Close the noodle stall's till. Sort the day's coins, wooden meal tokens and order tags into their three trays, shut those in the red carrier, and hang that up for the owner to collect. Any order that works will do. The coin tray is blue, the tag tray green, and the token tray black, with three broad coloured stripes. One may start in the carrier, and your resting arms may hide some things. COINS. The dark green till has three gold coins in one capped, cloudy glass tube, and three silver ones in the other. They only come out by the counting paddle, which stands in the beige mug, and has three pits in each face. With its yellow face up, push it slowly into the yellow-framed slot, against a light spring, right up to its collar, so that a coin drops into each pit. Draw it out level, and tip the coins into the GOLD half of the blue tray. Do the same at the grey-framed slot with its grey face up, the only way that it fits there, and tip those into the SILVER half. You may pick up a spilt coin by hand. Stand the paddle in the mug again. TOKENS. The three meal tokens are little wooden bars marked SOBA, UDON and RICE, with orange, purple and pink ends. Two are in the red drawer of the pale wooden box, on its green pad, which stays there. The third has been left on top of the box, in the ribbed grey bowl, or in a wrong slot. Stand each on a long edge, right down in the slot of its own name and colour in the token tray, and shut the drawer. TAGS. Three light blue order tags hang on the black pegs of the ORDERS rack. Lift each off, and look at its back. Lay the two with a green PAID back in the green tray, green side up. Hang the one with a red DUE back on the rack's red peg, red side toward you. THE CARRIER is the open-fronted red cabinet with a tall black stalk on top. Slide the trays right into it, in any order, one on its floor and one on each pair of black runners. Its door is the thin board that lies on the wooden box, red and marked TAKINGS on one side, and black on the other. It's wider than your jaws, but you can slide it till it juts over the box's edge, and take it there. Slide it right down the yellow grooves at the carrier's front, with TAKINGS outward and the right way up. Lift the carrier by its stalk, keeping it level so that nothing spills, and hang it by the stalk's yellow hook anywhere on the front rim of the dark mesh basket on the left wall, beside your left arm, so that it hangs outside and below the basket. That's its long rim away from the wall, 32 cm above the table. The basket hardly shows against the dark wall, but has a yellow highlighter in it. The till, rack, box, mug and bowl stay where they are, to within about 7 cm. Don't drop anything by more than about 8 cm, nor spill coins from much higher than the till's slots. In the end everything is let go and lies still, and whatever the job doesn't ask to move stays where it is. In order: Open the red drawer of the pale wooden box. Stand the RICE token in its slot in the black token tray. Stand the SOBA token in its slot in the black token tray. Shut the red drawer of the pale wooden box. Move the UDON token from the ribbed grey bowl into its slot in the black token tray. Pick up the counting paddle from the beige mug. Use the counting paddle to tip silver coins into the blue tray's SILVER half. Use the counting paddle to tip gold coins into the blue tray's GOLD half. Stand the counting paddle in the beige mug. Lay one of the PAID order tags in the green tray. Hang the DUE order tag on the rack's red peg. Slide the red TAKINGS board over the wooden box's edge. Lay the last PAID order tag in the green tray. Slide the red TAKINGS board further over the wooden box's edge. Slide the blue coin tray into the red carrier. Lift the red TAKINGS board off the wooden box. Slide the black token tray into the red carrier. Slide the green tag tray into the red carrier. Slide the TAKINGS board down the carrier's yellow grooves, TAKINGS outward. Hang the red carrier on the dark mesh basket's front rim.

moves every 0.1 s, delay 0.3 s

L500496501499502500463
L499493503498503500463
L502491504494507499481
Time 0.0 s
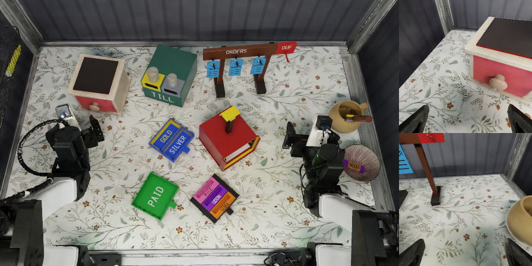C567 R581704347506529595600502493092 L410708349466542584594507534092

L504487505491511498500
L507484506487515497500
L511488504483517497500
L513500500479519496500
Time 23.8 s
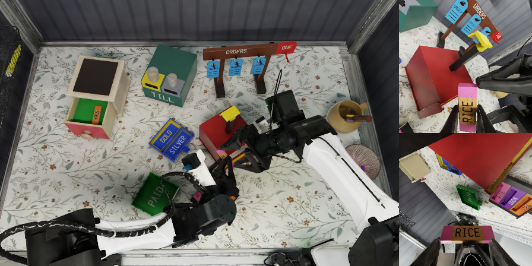C567 R520690316428569497560560447056 L519691315531527591571429497019

L502496499
L502496500
L502495500
L502495500
L501496500
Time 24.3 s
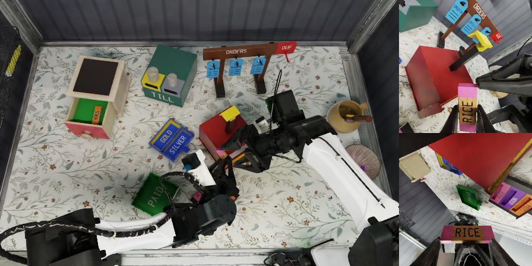C567 R520690316428569497560560447056 L519691315531527591571429497019

L501495500
R501501500500501499531 L501496500
R501501500500501499531 L501496500
R501502499499501499517 L501494501
R502501498 L499498500
R502496500 L496505500499499504490
R501495500 L495508500499499506490
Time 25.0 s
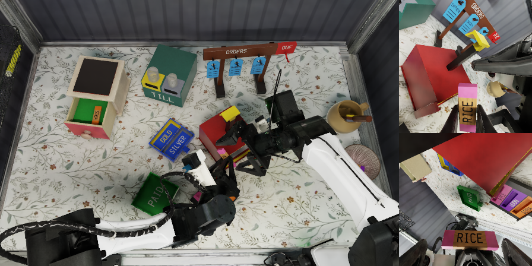C567 R520690316428569498560561448086 L520691315533526591569428496019

R505492500 L495508500499499506490
R508488501 L495508500499499506490
R510485501 L495507500499499505490
R512481503 L496505500499499503490
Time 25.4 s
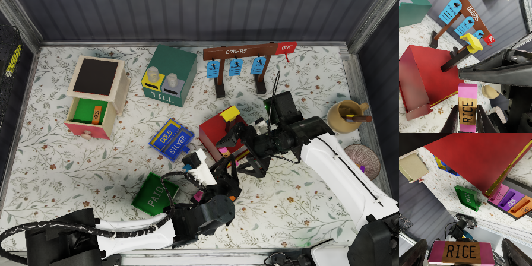C567 R520691315428570496561559447086 L521688315534523591565425494019

R508483502503499502500 L497502500
R504485500503498502500 L498501501
R500488499503498502500
R499488500503499502500
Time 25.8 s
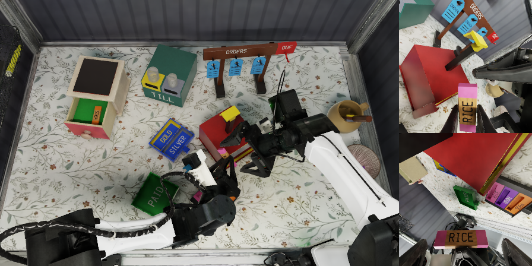C567 R523690316429571496561557445086 L521690315533526591568427495019

R499488501503499503500
R499488502503499503500
R499489501503499503500
R499491501502500502500
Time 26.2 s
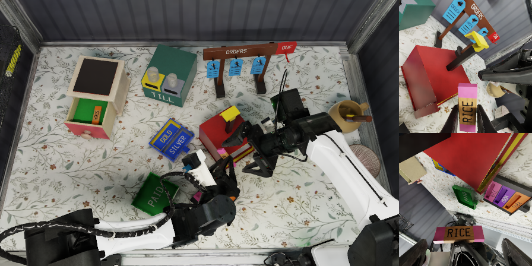C567 R524690315430571495561557445086 L520690315533526591569428496019

R499494500
R499497500
hold
hold
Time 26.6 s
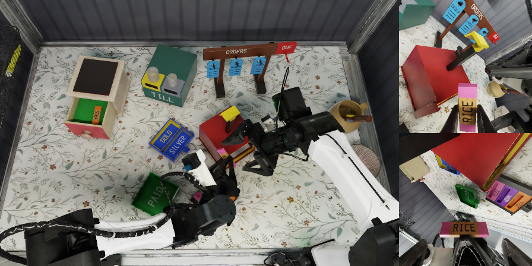C567 R524687316429570497561559447086 L520690315533526591569428496019

hold
R496509498497500500500
R493516496495499499500
R492517496495499499500
R491521497495499499500
R491523497494500499500
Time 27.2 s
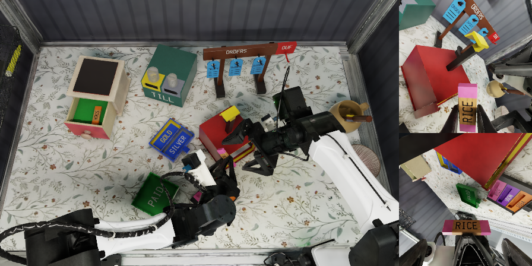C567 R524687316428570497560560447086 L520690315533526591569427496019

R491523498495500499500
R492521499495500499500
R494517499496500499500
R496515499496500499500
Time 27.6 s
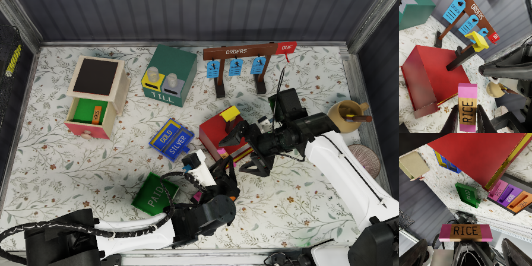C567 R522688315428569495561559447086 L520690315533526591569427496019

R499508501499501500500
R502501503501501500500
R502502502500501500469
R501502501500500500469
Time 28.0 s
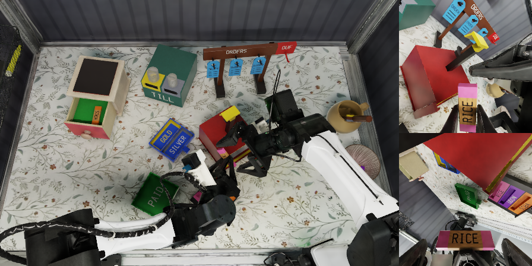C567 R520690315428569495561559447086 L520690315533526591568427496019

R501502501500500500483
R500502501500500500493
R501502501500500500493
R501502501500500500493
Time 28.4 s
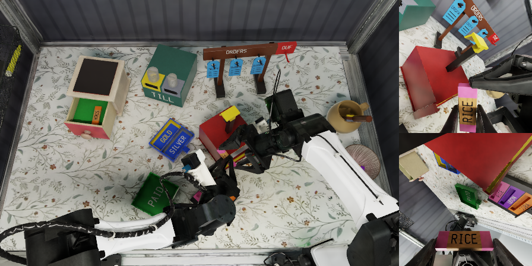C567 R520690315428569495561559447063 L520690315532525591568427496019

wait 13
L499501500500500501516
L499501500500500501516
L499501500500500501512
R499502497
